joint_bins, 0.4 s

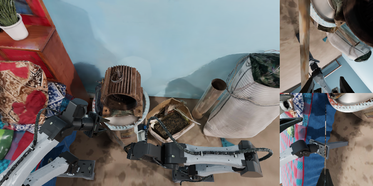R joints 86 65 49 -25 14 81, 63 28 601, 29 72 -64, 10 -68 -72, 2. L joints -30 50 51 -54 27 -102, 164 129 616, 25 -66 -71, 82 -25 52, 41. Camera -119 -26 1373, 52 0 -85, 3 -100 1

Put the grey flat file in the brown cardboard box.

175 137 138 90 186 134 0 182 109 112 133 135 132 115
